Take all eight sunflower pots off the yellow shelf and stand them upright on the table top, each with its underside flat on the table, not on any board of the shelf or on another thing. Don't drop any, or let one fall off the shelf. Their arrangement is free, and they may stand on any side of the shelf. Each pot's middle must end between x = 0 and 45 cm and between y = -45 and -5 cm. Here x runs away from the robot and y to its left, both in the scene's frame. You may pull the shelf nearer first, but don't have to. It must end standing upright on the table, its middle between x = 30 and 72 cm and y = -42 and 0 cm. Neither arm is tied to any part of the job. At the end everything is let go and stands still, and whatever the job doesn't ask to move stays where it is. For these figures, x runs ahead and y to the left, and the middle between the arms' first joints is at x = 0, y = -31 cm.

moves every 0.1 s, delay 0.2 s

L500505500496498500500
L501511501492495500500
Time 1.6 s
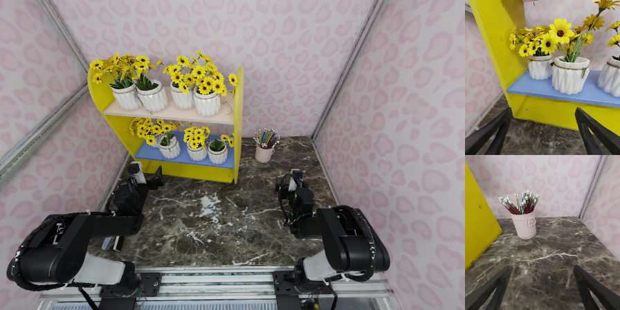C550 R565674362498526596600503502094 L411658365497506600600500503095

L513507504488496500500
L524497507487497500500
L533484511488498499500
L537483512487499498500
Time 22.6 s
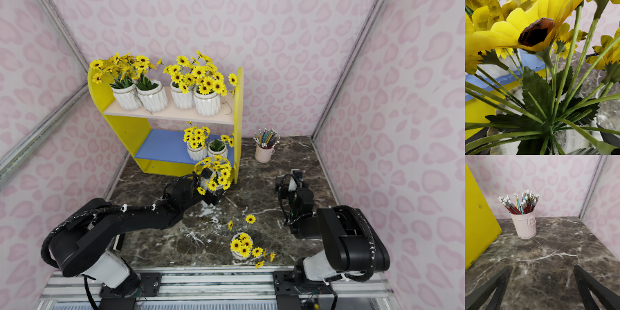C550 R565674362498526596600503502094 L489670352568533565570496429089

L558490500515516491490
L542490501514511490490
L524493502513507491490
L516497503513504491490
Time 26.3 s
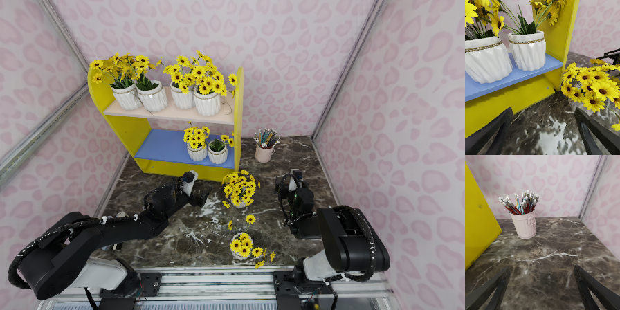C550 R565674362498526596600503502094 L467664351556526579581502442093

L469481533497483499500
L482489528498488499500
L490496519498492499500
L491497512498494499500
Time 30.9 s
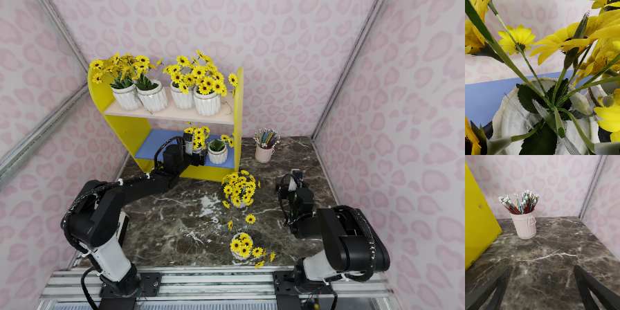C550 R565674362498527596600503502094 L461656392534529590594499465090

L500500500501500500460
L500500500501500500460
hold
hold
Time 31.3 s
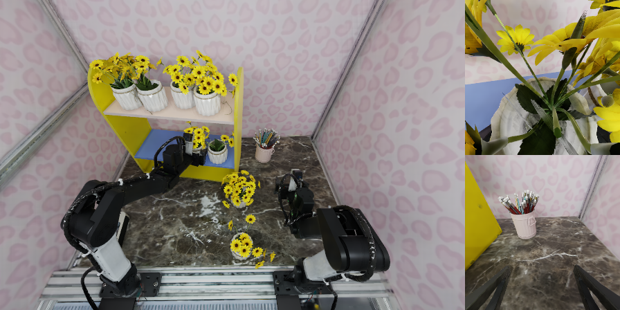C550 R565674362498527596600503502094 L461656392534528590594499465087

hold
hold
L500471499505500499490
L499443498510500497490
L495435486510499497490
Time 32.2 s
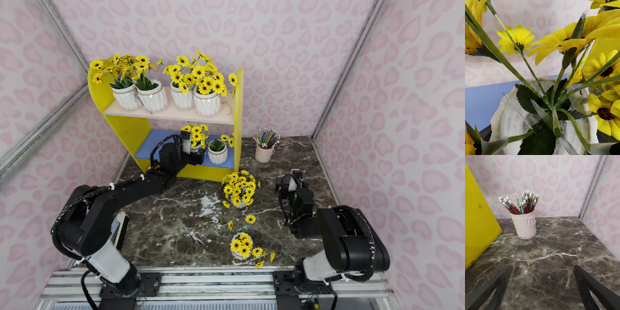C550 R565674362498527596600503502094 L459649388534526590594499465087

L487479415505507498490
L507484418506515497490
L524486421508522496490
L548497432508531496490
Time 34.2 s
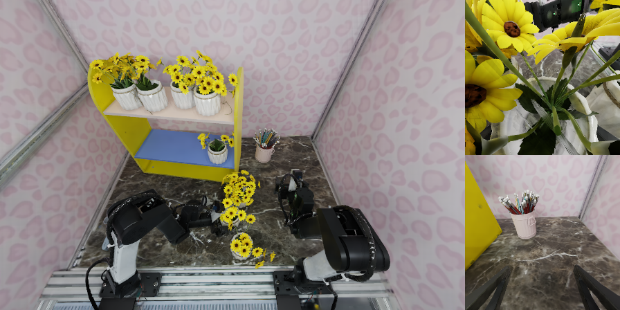C550 R565674362498527596600503502094 L502692322593530520521498402087

L502500494499503499507
L502500494499503499507
L502501494498503500500
L501502493498503500500
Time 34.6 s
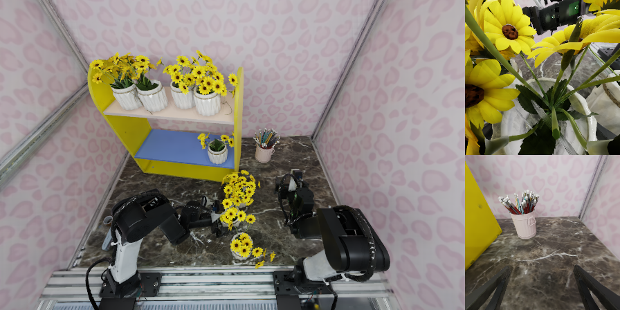C550 R565674362498527596600503502094 L502692323594528520521500402093

L501503493498503501500
L501503494498502501500
L501503495
L500503496
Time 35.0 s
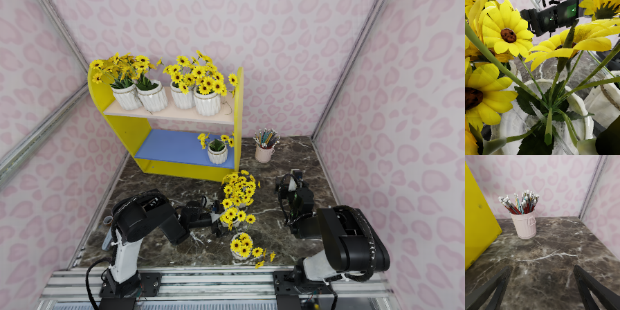C550 R565674362498527596600503502094 L502692322595527519520500402093

L500503497
L499503498
L499503498
L499502498
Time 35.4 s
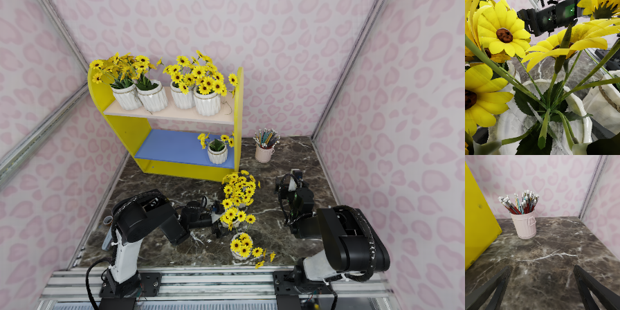C550 R565674362498527596600503502094 L503692322595527518519500402093

hold
hold
hold
hold
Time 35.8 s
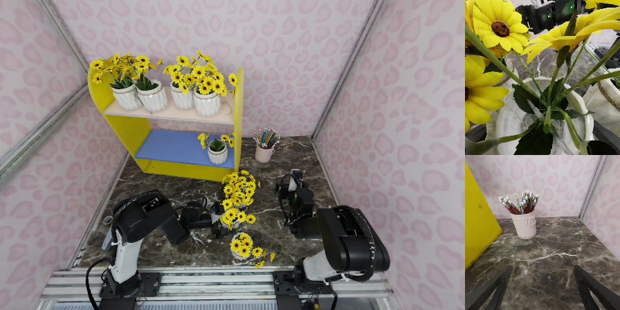C550 R565674362498527596600503502094 L502693321594528518519499402093

L501498501
L501498501
L501498501
L501498501
L500498501
L493495500500501499500
L485493499499501499500
L471488499499499500500
L462482501500496501500
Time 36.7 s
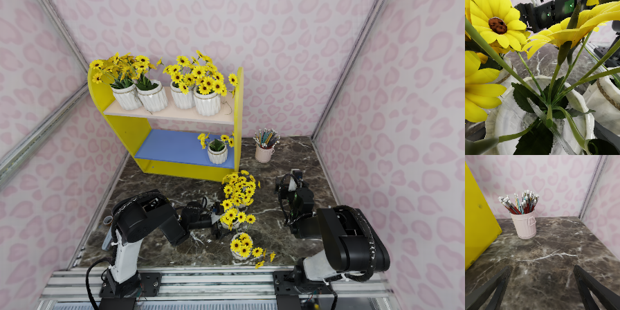C550 R565674362498527596600503502094 L502693320594529517518498402093

L451475511502486503500
L445473519504477505500
L447466523503466504500
L451463525502458504500
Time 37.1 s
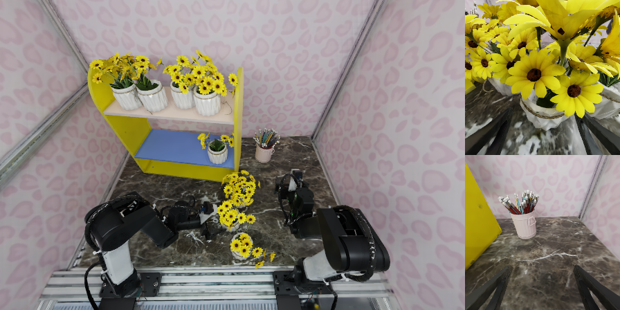C550 R565674362498527596600503502094 L491689319593530520522496403093

L459458540501453502500
L463457554499451500500
L467466572496452501500
L470470582495454501500
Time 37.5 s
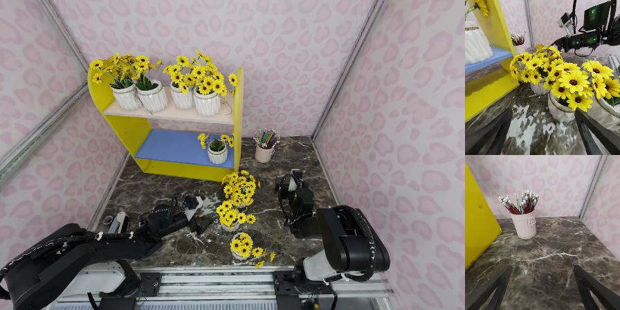C550 R565674362498527596600503502094 L478670326580526554555503417093

L479475581496462500500
L486482576496469500500
L489493560497478500500
L492497544498485500500
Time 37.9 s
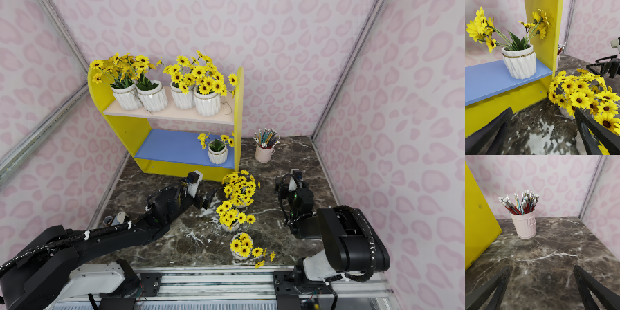C550 R565674362498527596600503502094 L476658348556526579582501442093

L491499526500490500500
L491498517500492500500
L491495512501494499500
L492494512502494499500
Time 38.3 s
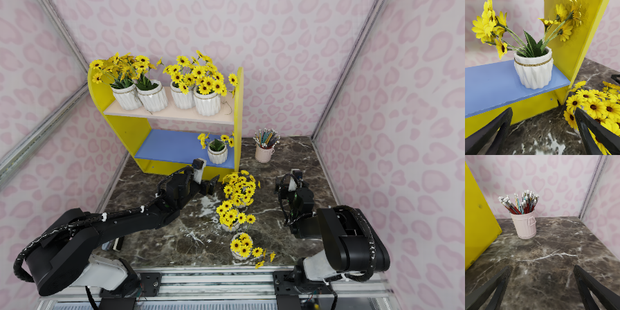C550 R565674362498527596600503502094 L477658358546529584588500452093

L493493512502494499500
L493492512502495499500
L494493510502495499500
L496497506501497499500
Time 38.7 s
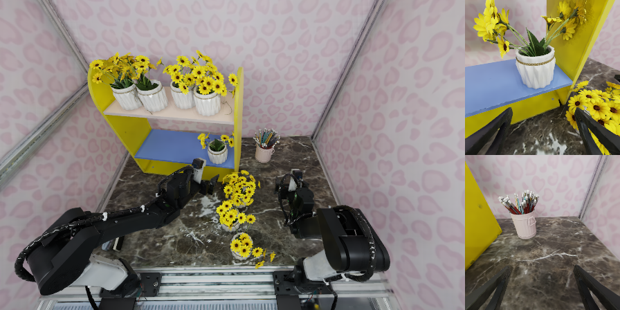C550 R565674362498527596600503502094 L476658359544529585589500454093

L498500502
hold
L500498501
L501498500
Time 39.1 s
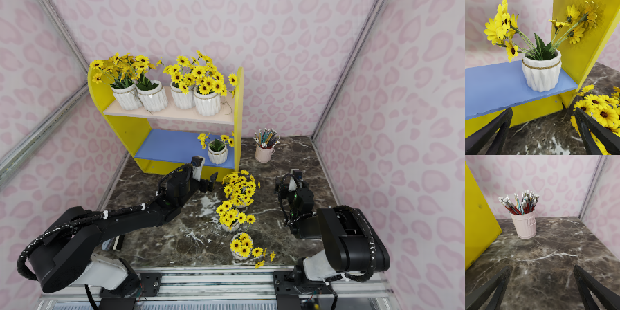C550 R565674362498527596600503502094 L475657361541529586590500457093

L501498500
L501498500
L501498500
hold
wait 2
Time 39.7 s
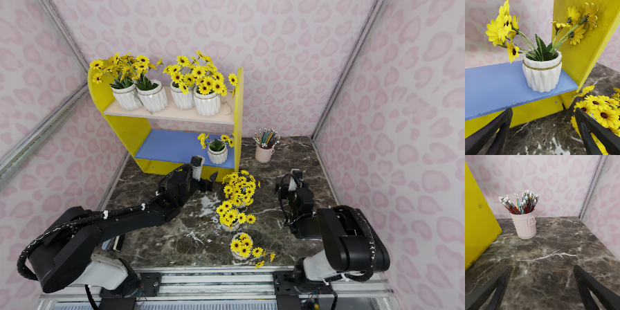C550 R565674362498527596600503502094 L475657362541528587590500457093

L503501506
L506502512499502501500
L511502528
L514503539499501501500
L519505544
L520510542497502502500
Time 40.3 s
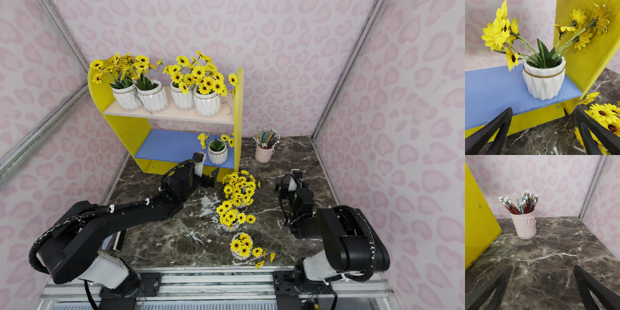C550 R565674362498527596600503502094 L476656368540527587591499458093

L519510535497503503500
L516510530497503503500
L512510520497503503500
L509510514497503503500
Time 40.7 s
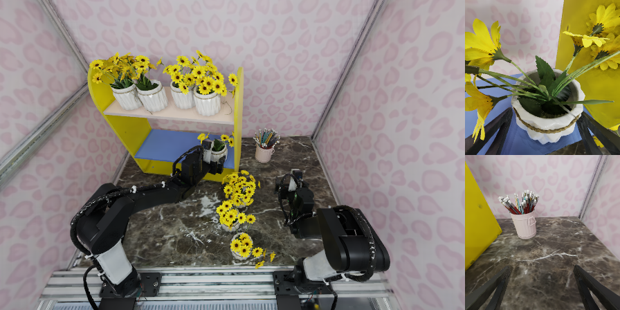C550 R565674362498527596600503502094 L483656383540526588591499459093

L504507505497502503500
L502503500498502503500
L501503497498502503500
L501503497498502503500
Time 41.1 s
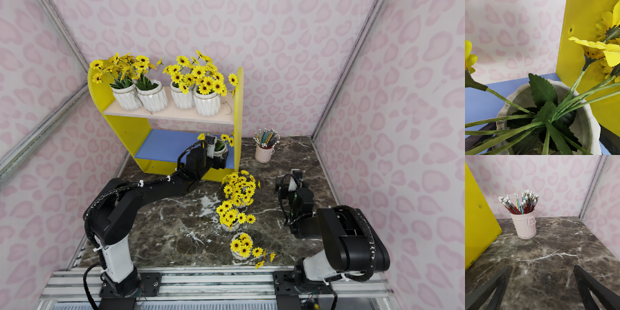C550 R565674362498527596600503502094 L485656388540526588591498459093

L501503497498502503500
L501502497499502502500
L501501497499502502500
L501501497499502502500
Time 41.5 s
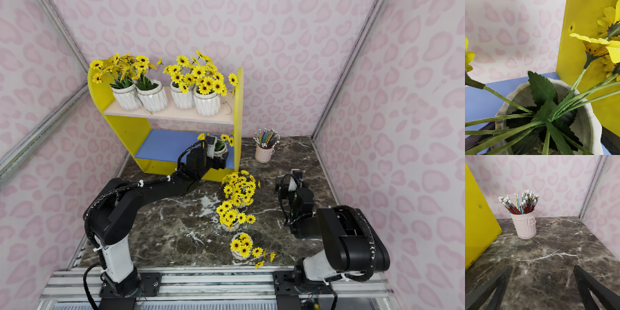C550 R565674362498527596600503502094 L485656388540527588591498459093

L501501498499502502500
L501500498
L501498499
L500497499
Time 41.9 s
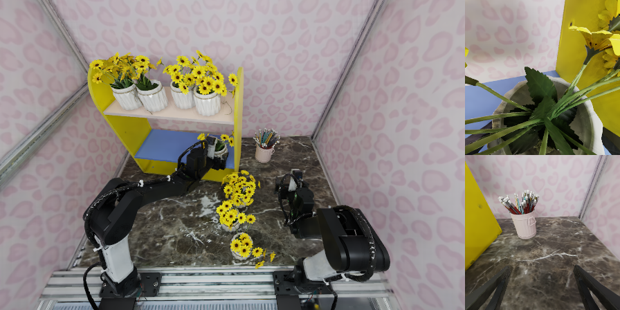C550 R565674362498527596600503502094 L485657388540528587591499458093

L500496500
L499496500
L499496500
L499496500501500500460
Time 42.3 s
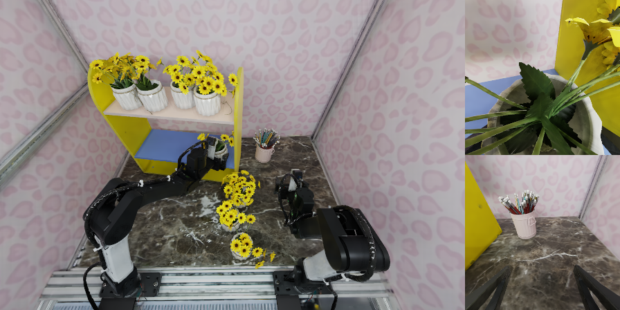C550 R565674362498527596600503502094 L486658387541529586590500457093

L500496500501500500460
L500496500501500499460
L500496500501500499460
L500496500501500500460
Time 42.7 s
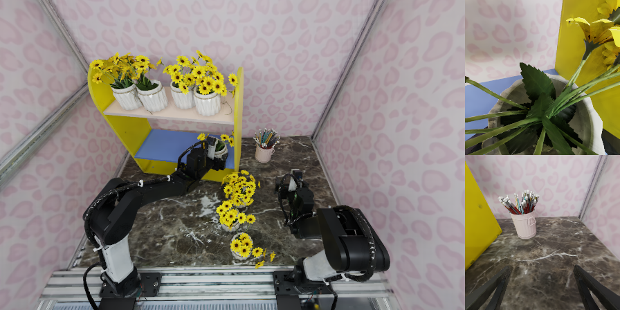C550 R565674362498527596600503502094 L486658387541529586590500457088

L500496500
L500496500
L500496500
L500496500
L500496500
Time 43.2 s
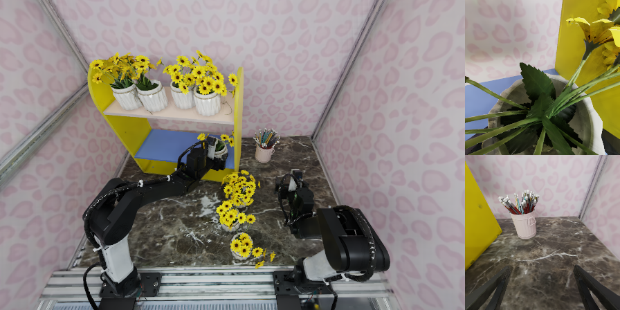C550 R565674362498527596600503502094 L486658387541529586590500457088

L500497500
L500497500
L500497501
L500497501
L500497500
L500497500
L500497501
L500497500
L500468500505500496490
L499440499510500493490
L494431489510499493490
L491432480510499494490
L484452460506500496490
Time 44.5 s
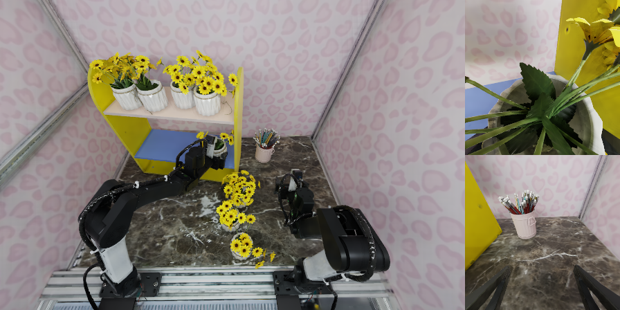C550 R565674362498527596600503502094 L485651386541527587590500457088

L478480442
L480505432497504500490
L489514431497509500490
L503520441499517499490
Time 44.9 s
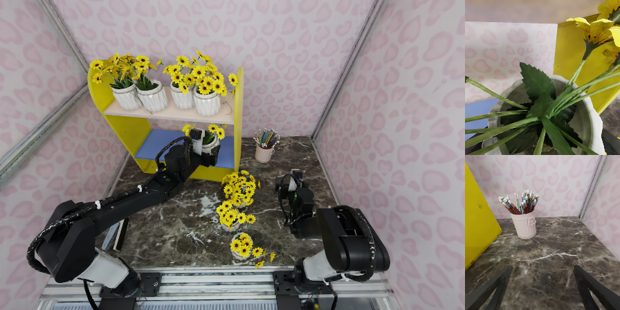C550 R565674362498527596600503502094 L479632376543515589590498457088

L514526450501525499490
L528547466502532501490
L536563477504537503490
L535577490504535504490
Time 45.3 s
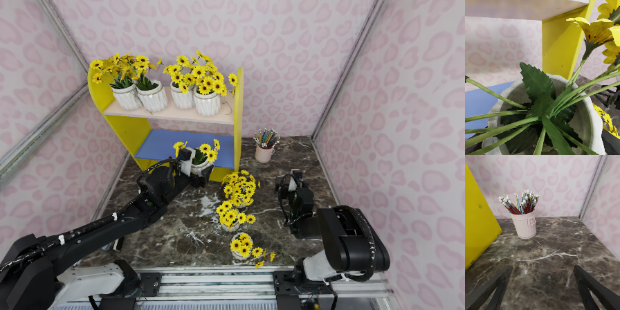C550 R565674362498527596600503502094 L474635356553516584585498447088

L533584498504533505490
L527571498505526502490
L521554497507520499490
L515537496508513497490
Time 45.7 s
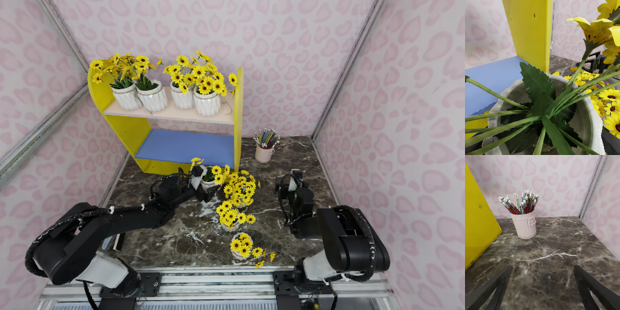C550 R565674362498527596600503502094 L482666352576525560562500422088

L510532496507509497490
L505533495503505498490
L501537493500504500490
L498535491497503501490
